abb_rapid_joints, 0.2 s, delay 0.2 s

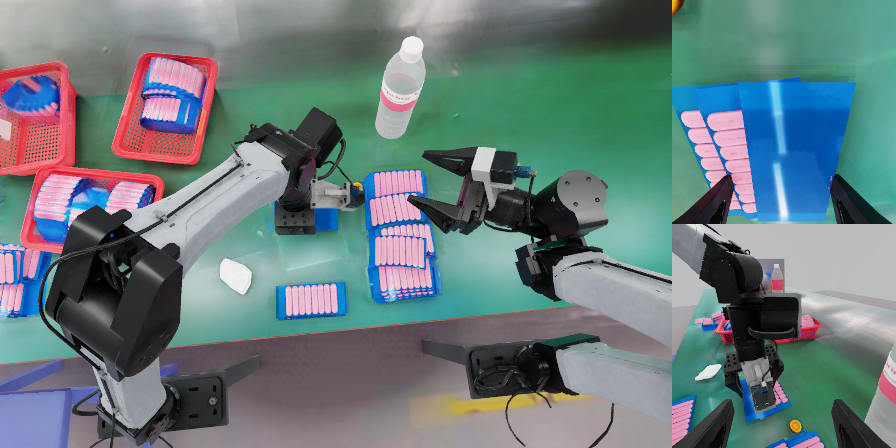R joints 6 84 18 65 -58 0, 294 -136 180, 44 90 -1, 90 -44 -2, 72. L joints -39 123 89 -56 0 55, 312 59 16, 1 0 -100, -100 8 -1, 72. Camera 101 12 700, 25 -2 -97, -10 -100 0
T_ROB_R: MoveAbsJ [6.3,84.2,17.7,65.0,-57.8,-0.5], vmax, fine, tool0;
T_ROB_R: g_MoveTo 71.5;
T_ROB_L: MoveAbsJ [-39.1,122.8,89.1,-56.1,-0.1,55.3], vmax, fine, tool0;
T_ROB_L: g_MoveTo 71.7;

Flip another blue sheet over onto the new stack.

T_ROB_L: MoveAbsJ [-39.2,123.6,87.1,-54.3,0.2,55.2], vmax, fine, tool0;
T_ROB_L: g_MoveTo 58.1;
